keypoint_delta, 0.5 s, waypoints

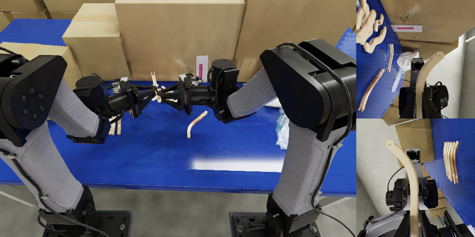R -50 422 404, -99 8 9, 6 97 -22, 16. L -79 430 434, 83 8 56, -4 -98 19, 9. Camera 562, 0 80 60, 100 1 0

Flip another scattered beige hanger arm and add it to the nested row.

R513500503498478505501522495 L485500495500511499499495502
